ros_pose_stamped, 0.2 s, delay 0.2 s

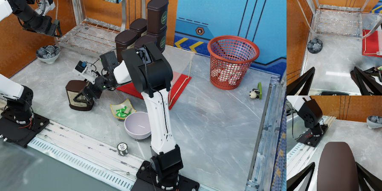R 165 142 87, -26 84 -49, 96 29 -1, 93. L 260 334 253, 58 4 -81, 8 -100 0, 94. Camera -437 -434 807, 66 32 -68, 44 -90 0
right_pose: {position: {x: 0.1647, y: 0.1424, z: 0.0872}, orientation: {x: -0.516, y: -0.690, z: -0.299, w: 0.410}}
right_gripper: {position: 0.0933}
left_pose: {position: {x: 0.2600, y: 0.3343, z: 0.2526}, orientation: {x: -0.951, y: -0.037, z: -0.306, w: 0.011}}
left_gripper: {position: 0.0944}

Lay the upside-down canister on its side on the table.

right_pose: {position: {x: 0.1688, y: 0.1472, z: 0.0820}, orientation: {x: -0.525, y: -0.688, z: -0.304, w: 0.398}}
right_gripper: {position: 0.0934}
left_pose: {position: {x: 0.2602, y: 0.3341, z: 0.2524}, orientation: {x: -0.951, y: -0.037, z: -0.306, w: 0.011}}
left_gripper: {position: 0.0948}
